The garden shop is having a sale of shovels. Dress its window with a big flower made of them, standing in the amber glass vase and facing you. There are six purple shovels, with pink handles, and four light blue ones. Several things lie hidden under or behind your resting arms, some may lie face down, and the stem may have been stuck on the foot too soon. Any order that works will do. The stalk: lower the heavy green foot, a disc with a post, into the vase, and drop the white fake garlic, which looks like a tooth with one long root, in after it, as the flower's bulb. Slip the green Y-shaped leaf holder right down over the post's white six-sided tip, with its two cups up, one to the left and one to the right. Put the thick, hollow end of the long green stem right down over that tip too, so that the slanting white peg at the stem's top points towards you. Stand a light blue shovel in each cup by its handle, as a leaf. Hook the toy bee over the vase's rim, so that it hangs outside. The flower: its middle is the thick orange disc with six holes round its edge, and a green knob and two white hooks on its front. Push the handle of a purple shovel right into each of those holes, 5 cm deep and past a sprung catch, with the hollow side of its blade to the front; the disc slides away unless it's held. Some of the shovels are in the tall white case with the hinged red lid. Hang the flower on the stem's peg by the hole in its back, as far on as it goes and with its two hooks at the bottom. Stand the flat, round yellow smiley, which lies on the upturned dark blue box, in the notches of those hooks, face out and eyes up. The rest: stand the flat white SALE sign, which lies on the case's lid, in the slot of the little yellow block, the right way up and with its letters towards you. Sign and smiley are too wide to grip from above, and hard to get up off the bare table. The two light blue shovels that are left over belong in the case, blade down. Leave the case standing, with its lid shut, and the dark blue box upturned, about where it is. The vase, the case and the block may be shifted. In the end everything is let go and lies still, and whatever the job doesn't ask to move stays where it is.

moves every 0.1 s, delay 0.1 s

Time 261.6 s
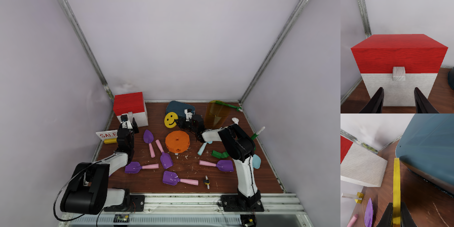C550 R510680384427534559561571534007 L433653367478507597597497522048

hold
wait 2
R497490494 L504495493501502494500
R493481488 L508490486503504489500
R488469483498499502493 L513484475504507479500
R485465480496500503493 L518484466505509471500
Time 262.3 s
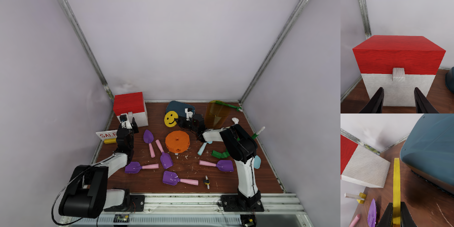C550 R510675383427532560560571536007 L433650365479506598597491521048

R477466480490499511493 L522493464503512465500
R473469482484499518493 L525502467500514462500
R470470484478497525493 L526510473497515461500
R467464485476495529493 L528512475495516460500
R464450484476493533493 L528513479494516460500
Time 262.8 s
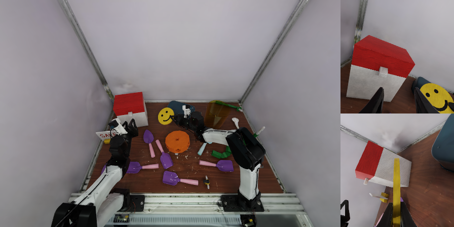C550 R501659376420523555545584530007 L440642354493500600587452506048

R464440482477491534493 L528513482493516460500
R469445482479490530494 L528513486492516460500
R475451483482490526493 L529512488491517460500
R485467489487493517494 L529510492491517460500
R491480494492496510494 L530507494490517460500
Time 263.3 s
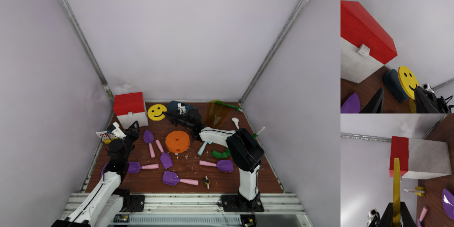C550 R492644371411507545514598511007 L449642350510502600559419496048

R494488497495498506494 L530506498489517461500
R495491499497498504494 L530503502489517461500
R495491499499499503493 L527498505491514466500
R495492499 L524490505495512470500
R495493499 L517485503499509480500
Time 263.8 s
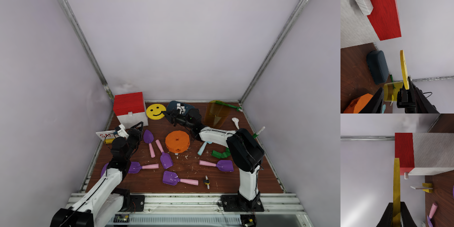C550 R491641370410504543506600504007 L459647350528508596517401503048

R497496499 L510485500502506487500
L506486498503504493500
L504489498503502496500
R500502501 L503491498503502498500
L503490499503501498500
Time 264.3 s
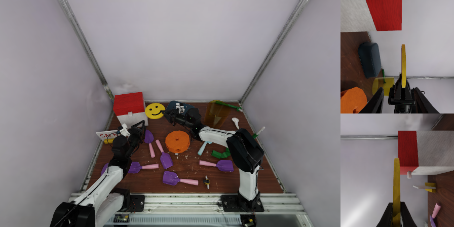C550 R489639370409502542504600505007 L463646351535506594500400506048

R500502501 L503491499503501499500
L502493499
L501496499
L500498499
hold
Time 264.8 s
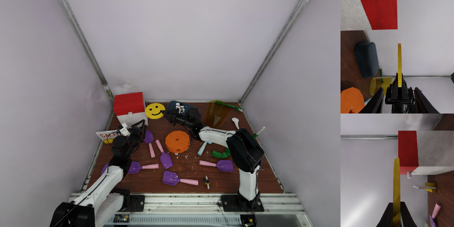C550 R489639370409502542504600505007 L463644351536503593499400503048

hold
hold
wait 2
L504501508
L508501517
L510501524
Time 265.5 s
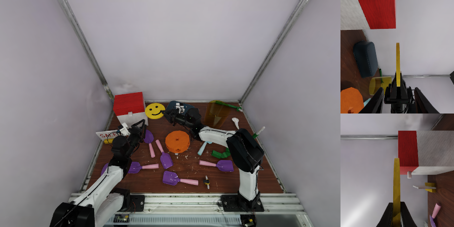C550 R489639370409502542504600505007 L464643352537502593499400503048

L507501525
L503500521
L501499518
L500500514
L500501512
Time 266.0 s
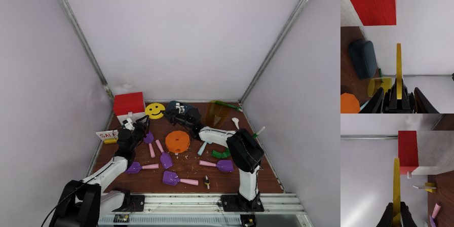C550 R489639370409502542504600505007 L468643360539503592499400503048

L500501511
L500502512
L500503512
L500504512
L499505509
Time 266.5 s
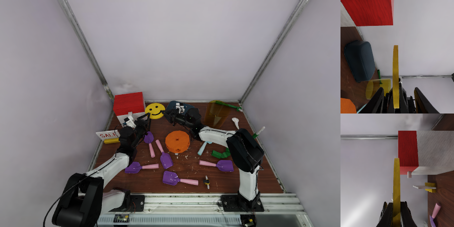C550 R489639370409502542504600505007 L470642363539502592499400502048

L498505507
L497505505
L497505505
L497505504
L497505504
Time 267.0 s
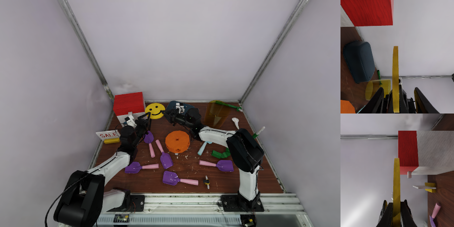C550 R489639370409502542504600505007 L470642364538501592499400502048

L497504503
L498503503
L499502502
L499501501
hold
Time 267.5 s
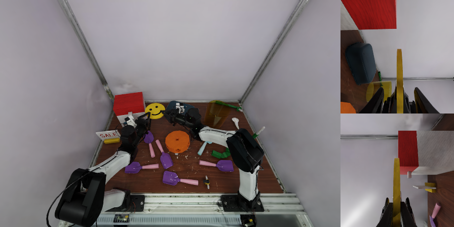C550 R489639370409502542504600505007 L469644365536503593499400503048

hold
L500499499500500500460
L500499499500500500460
L500499499500500500472
L500501499499500500492
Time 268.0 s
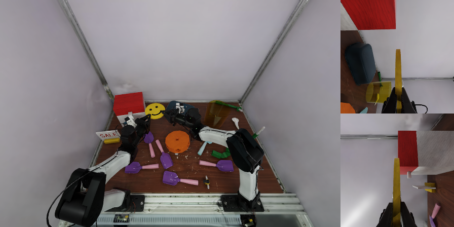C550 R489639370409502542504600505007 L469643365536502593499400503008

L500501499499500500493
L500501499500500500494
L500501499500500500494
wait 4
R500500500500500500520
R500500501500500500520
R500500500500500500515
hold
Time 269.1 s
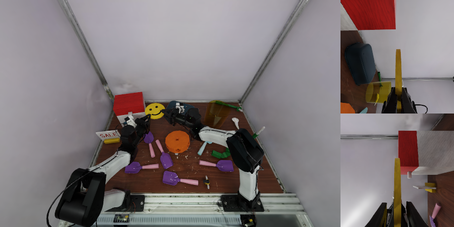C550 R489638370409501542504600505026 L469643365536502593499400503007

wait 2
R508502497
R515502493
R522503490
R524500487
R525489488
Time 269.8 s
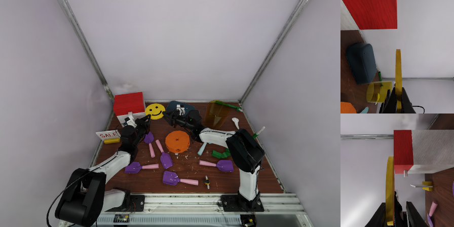C550 R491642368409503542505600503026 L470644365537503593499400504008

R522486490 L498496501
R518487490 L499496501
R515489489 L499496501
R514491489 L499496501
R515491490 L499497501
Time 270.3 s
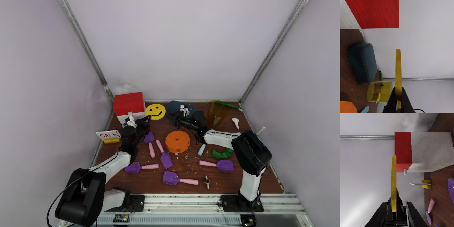C550 R497641366409503542505600504026 L470644365537503593500400504008

R515490491 L499497501
R514489492 L500497501
R511490493 L500498501
R509490493
R508491493
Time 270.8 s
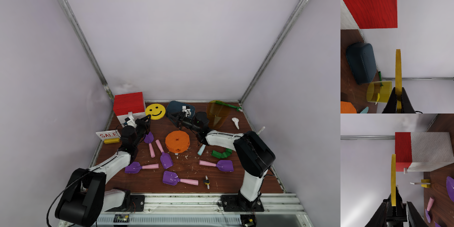C550 R499641365409503542505600504026 L470644365537503593499400503008

R508492494
R508491494
R508491494
R506492495
R503495497
hold
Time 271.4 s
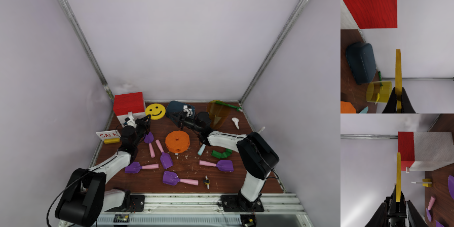C550 R501638364409501542504600506026 L470644365537503593499400503008

R500504500
R500503500
R500502501
R500502501
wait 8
R511497507498505496500 L498489502499499500493
R523493513496510492500 L495478505499498500493
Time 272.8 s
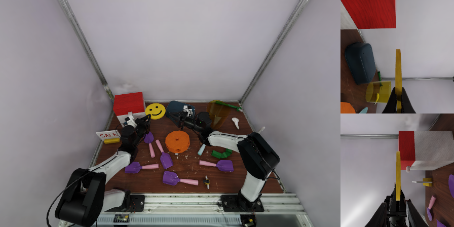C550 R501639363409502542504600505026 L470643365537502593499400503008

R543488520494518486500 L479465512499491500493
R559482524494524480500 L462461517499483500493
R569487523493527475500 L443473521496475500493
R573497521491527471500 L433487522494471500493
R575512515487526468500 L426501520492469500493
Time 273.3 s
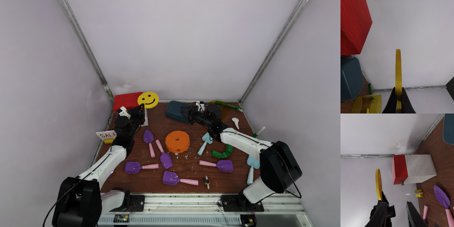C550 R520631370423519561520598496026 L459625372522496598498400497008

R576523510484525466500 L423507519492467500493
R577528504482523464500 L424519516493468499493
R578527499482521463500 L425528513493468499493
R579525495481518463500 L442541506494475499493
R579523492480517463500 L458544502497482500493
